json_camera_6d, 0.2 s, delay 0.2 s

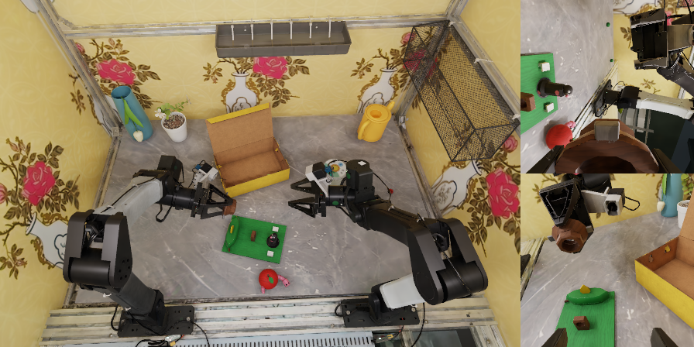R 97 61 849, -97 1 25, 17 -71 68, 59. L -95 90 830, 96 21 19, 27 -46 -84, 60. Camera 919, -2 -55 -84
{"right": {"position": [0.097, 0.061, 0.849], "rotation": [-0.180, -0.702, -0.689, 0.169, -0.712, 0.682], "gripper": 0.059}, "left": {"position": [-0.095, 0.090, 0.830], "rotation": [0.093, -0.860, 0.502, 0.267, -0.464, -0.845], "gripper": 0.060}}

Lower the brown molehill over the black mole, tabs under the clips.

{"right": {"position": [0.076, 0.070, 0.828], "rotation": [-0.058, -0.596, -0.801, 0.003, -0.803, 0.596], "gripper": 0.058}, "left": {"position": [-0.044, 0.073, 0.824], "rotation": [-0.004, -0.843, 0.539, 0.075, -0.537, -0.840], "gripper": 0.050}}
